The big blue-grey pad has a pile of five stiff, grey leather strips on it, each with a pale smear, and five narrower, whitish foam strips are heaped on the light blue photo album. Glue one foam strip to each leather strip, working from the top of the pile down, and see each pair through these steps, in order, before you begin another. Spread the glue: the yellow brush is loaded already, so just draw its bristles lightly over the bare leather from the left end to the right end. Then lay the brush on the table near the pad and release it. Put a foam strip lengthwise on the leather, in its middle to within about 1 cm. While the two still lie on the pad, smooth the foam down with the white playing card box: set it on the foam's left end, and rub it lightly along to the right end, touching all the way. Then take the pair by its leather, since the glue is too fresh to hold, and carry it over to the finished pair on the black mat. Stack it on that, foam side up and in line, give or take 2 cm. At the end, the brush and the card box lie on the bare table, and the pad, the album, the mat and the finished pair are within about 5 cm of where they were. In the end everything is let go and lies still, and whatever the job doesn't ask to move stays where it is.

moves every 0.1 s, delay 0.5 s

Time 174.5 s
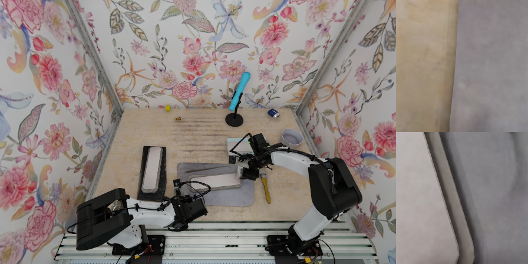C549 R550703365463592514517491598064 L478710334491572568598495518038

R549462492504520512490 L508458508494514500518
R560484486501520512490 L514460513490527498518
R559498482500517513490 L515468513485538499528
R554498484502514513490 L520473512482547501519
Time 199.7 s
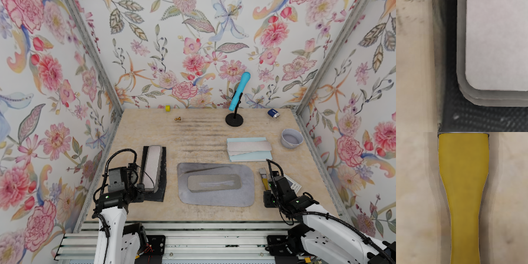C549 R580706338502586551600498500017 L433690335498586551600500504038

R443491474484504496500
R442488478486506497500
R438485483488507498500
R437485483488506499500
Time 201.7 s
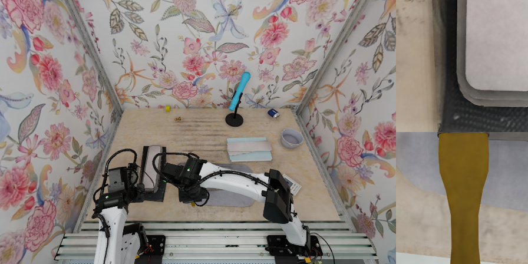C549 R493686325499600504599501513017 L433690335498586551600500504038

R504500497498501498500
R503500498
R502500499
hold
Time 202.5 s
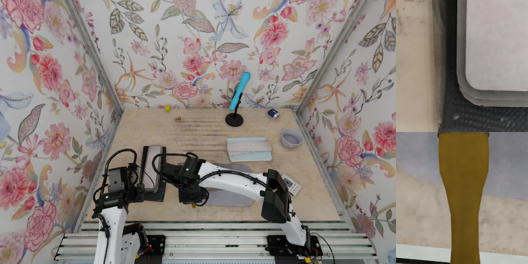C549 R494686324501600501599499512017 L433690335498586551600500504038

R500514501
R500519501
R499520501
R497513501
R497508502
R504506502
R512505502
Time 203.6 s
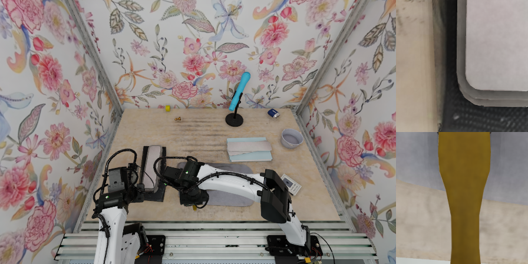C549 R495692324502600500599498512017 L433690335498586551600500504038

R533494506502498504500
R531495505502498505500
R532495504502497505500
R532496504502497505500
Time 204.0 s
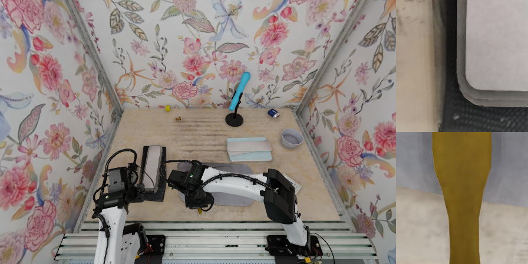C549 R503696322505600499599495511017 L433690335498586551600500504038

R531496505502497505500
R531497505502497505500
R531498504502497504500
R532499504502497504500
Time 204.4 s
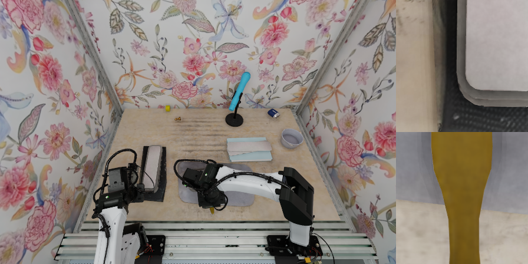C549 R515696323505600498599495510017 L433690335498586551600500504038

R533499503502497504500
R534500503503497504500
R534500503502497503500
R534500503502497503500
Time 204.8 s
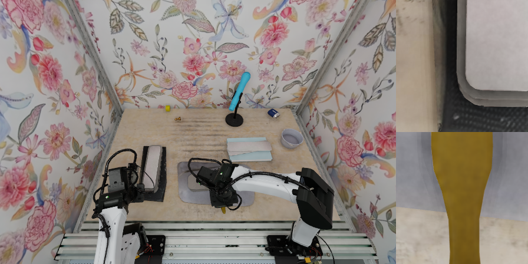C549 R527696323505600498599496510017 L433690335498586551600500504038

R534501504502496503500
R535501503502496503500
R526487502508496503500
R518473502513496504500
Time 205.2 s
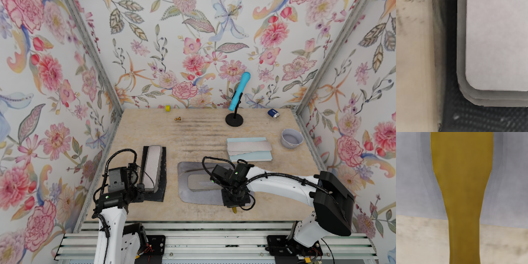C549 R539697323504600498599497510017 L433690335498586551600500504038

R524468511518498503500
R537472519520501502500
R556492528516505499500
R570509534512508496500
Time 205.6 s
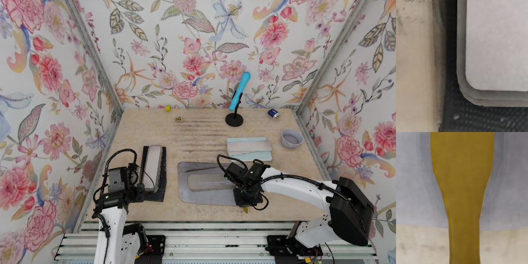C549 R550697324502600499600498508017 L433690335498586551600500504038

R564523533510507496500
R550528531510503497500
R528531526510497499500
R514533523509494501500
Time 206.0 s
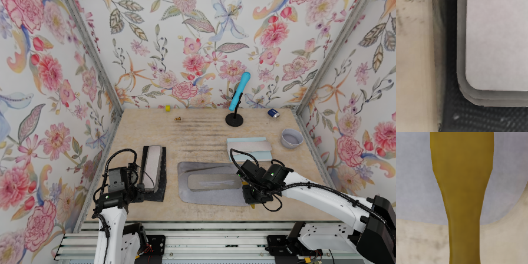C549 R558688328496599516600503505017 L433690335498586551600500504038

R504528519509493501500
R499522516508494502500
R496510514508495502500
R496503513507497502500
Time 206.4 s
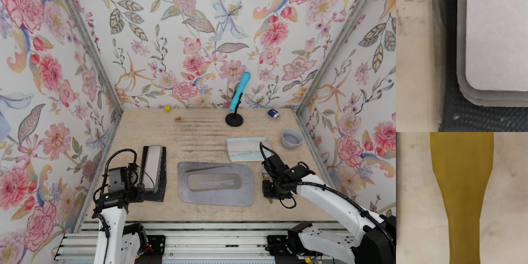C549 R578697334504598518600498491017 L433690335498586551600500504038

R497500510506498502500
R498500507504498501500
R499501505504498501500
R499501504503498501500
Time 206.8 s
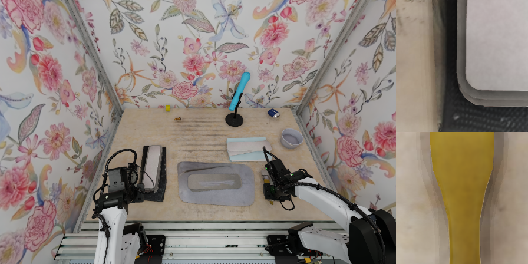C549 R580705336503598520600498495017 L433690335498586551600500504038

R499501503503498501500
R499499503
R499498503
R500498502
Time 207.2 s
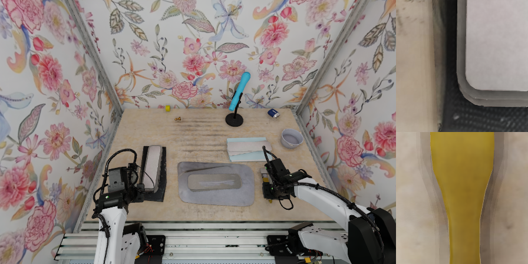C549 R579705338503597523600498495017 L433690335498586551600500504038

hold
hold
hold
hold
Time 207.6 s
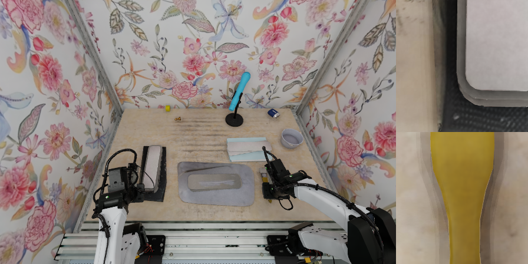C549 R579706339502597525600499497017 L433690335498586551600500504038

R500504499
R500507499
R500509499
R500509500
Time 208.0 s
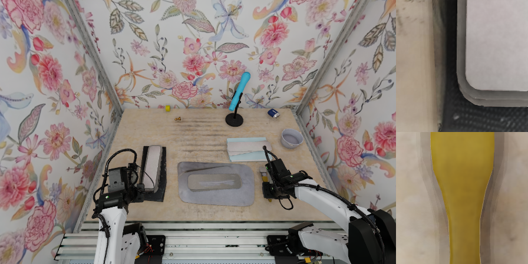C549 R579706339501597526600499497017 L433690335498586551600500504038

R499507502
R499504502
R499503502500501500522
R499502501499501500522
R500502500499501500514
R500502499
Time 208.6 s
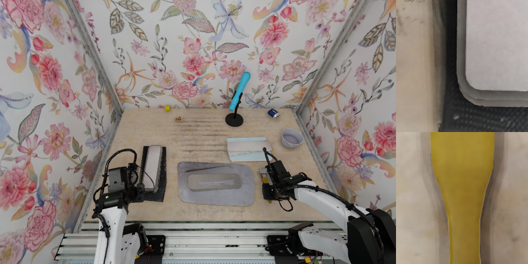C549 R579708338501597526600499497017 L433690335498586551600500504038

hold
hold
hold
hold
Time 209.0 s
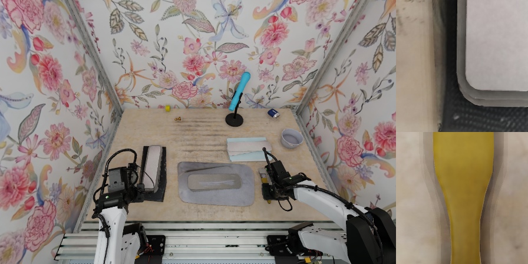C549 R579708339501597526600500497038 L433690335498586551600500504038

R500493500
R500487500
R499473503
R498460507
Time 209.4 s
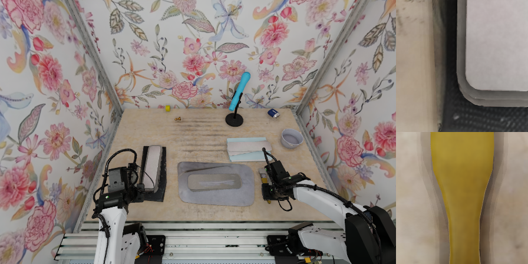C549 R579709339501597525600499497038 L433690335498586551600500504038

R496457518501490500500
R496462524499481499500
R495476534497467497511
R492488543496457497511
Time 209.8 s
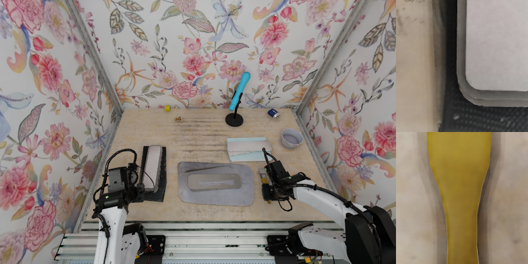C549 R579707338502597524600499497038 L433690335498586551600500504038

R488494551497449497513
R485494556498446498507
R483493558500444499510
R483492558500443500507
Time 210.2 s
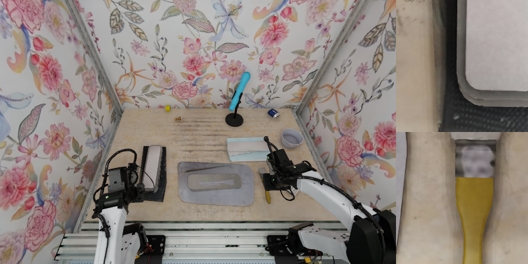C549 R578694348499596527600499507043 L433690335498586551600500504038

R484494555499443500511
R485495552498443500508
R486496547497445500510
R487497541495447500506
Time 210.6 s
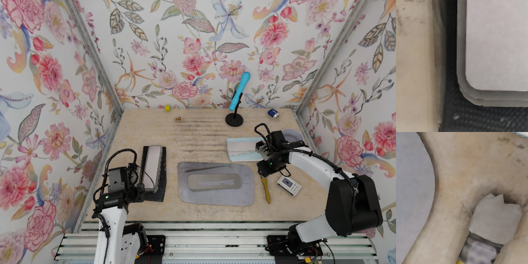C549 R575694367490598520586498550057 L433690335498586551600500504038

R489498530494453499507
R492499520493459499505
R495501504492469500500
R496501496491476500500
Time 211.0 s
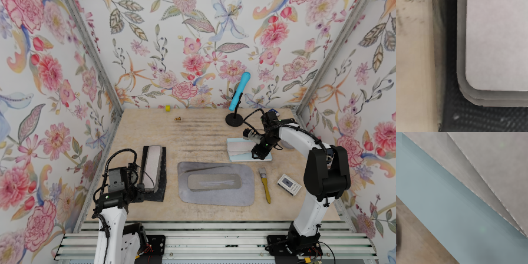C549 R570692391483597515550496586071 L433690335498586551600500504038

R498502487491484501500
R499502485492490501500
R499503484492494501500
R499503487494496502500
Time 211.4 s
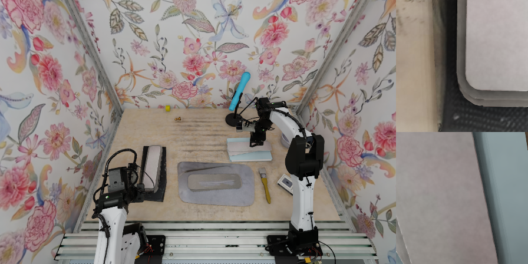C549 R567691407481598509513493599078 L433690335498586551600500504038

R499502490495497502500
R499503491495498502500
R499503492496498501500
R500502495497499501500
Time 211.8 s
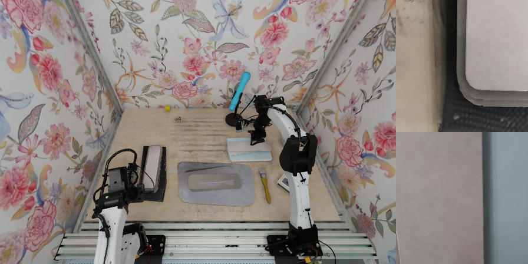C549 R567691406481598503502497600078 L433690335498586551600500504038

R500501498
hold
hold
hold
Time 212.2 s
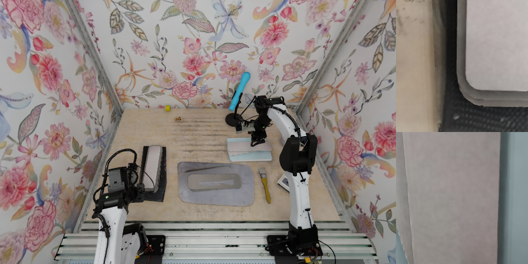C549 R566692404480598500500500600078 L433690335498586551600500504038

hold
hold
hold
hold
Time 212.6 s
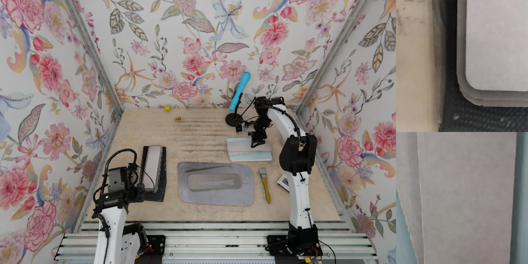C549 R566692403479598498499502600078 L433690335498586551600500504038

R500507501
R500513502
R500524503
R500532503
R500530503
R500524505
R500515505
R500509505
R500506502
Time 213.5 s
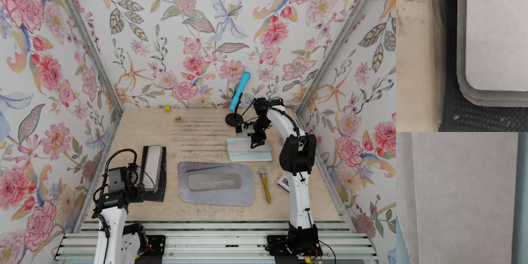C549 R566697403479598497499503600078 L433690335498586551600500504038

R501505501
R501505500
R501505499
R501505499
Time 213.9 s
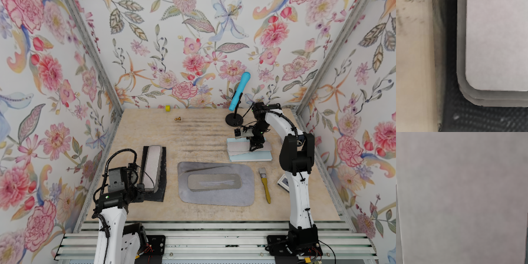C549 R566701404479598498499502600078 L433690335498586551600500504038

R500504499
hold
hold
hold
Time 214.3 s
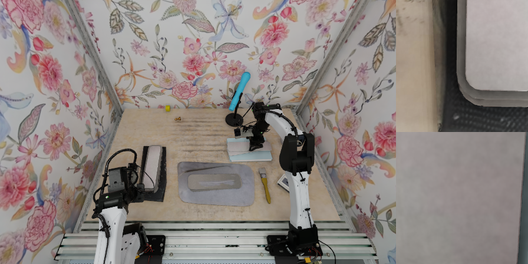C549 R566702404479598499499501600078 L433690335498586551600500504038

hold
hold
hold
hold
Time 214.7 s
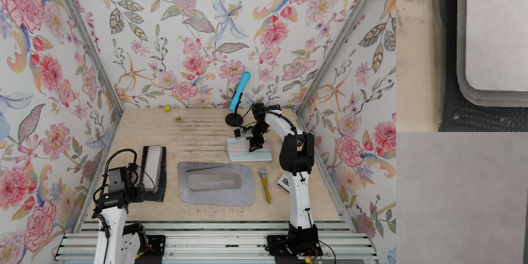C549 R566703404479598499499501600078 L433690335498586551600500504038

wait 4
R500500499500499500474
R500500500500499500474
R500500500500499500486
hold
hold
hold
R500499500500500500506
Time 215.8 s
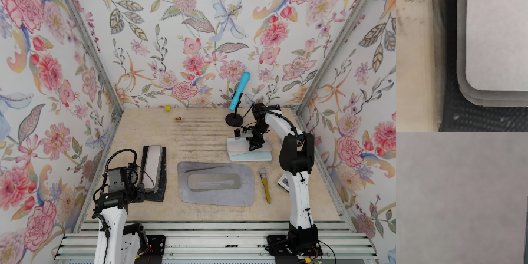C549 R566703404479598498499502600057 L433690335498586551600500504038

hold
hold
hold
R500491500
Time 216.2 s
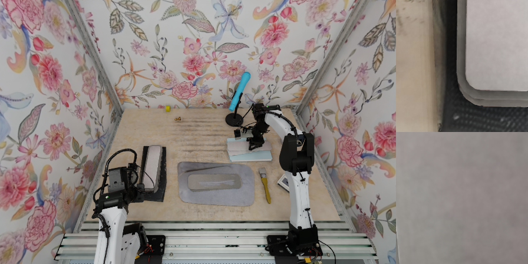C549 R566703404479598498499501600057 L433690335498586551600500504038

R500483500
R495468496
R490457490
R475462471
R461468455
R447474442
R439475445505501500500
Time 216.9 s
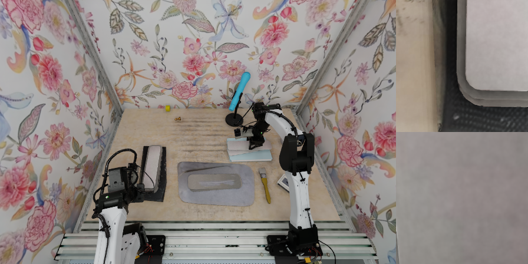C549 R566699404479598499499501600057 L433690335498586551600500504038

R439482451508503501500
R442490454508505502500
R444496456507507502500
R444499457507508502500
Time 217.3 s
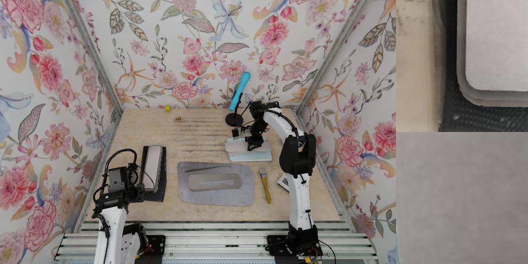C549 R557694391480598491496508600057 L433690335498586551600500504038

R447499462508508502500
R450499466508508503500
R463505478507508504500
R473511488507508504500
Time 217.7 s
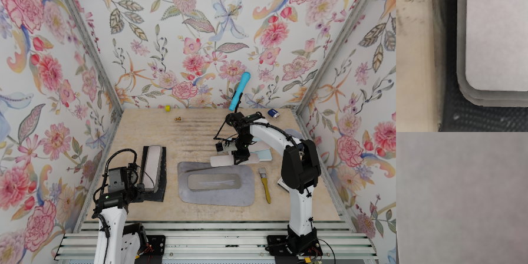C549 R537694371482598491493508599057 L433690335498586551600500504038

R485511498507507504500
R491508506507506504500
R493501509506504504500
R494496509506503503500
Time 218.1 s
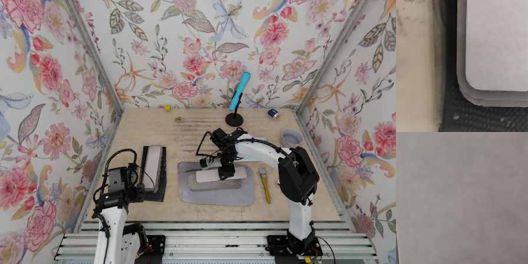C549 R521698356483598492492506600057 L433690335498586551600500504038

R495495507505503503500
R496495505504503502500
R498495505504503502500
R498495504503502501500
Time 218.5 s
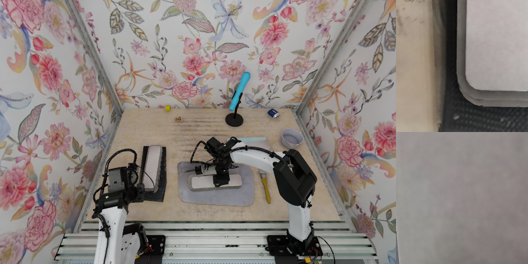C549 R518703354482598495496505600057 L433690335498586551600500504038

R499495503503502501500
R499494503503501501500
R499494502
R499494501
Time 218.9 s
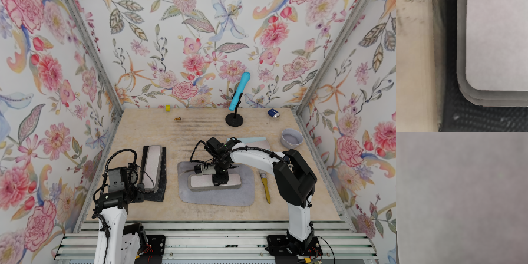C549 R518703355481598497498503600057 L433690335498586551600500504038

R499496500
R499498499
hold
hold
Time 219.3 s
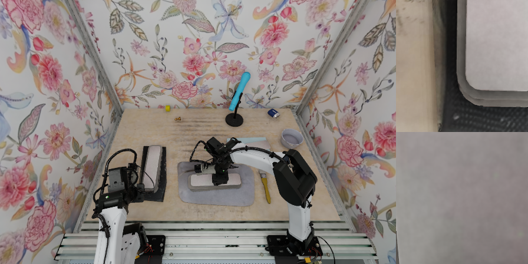C549 R518703356481598499499501600057 L433690335498586551600500504038

hold
hold
hold
hold
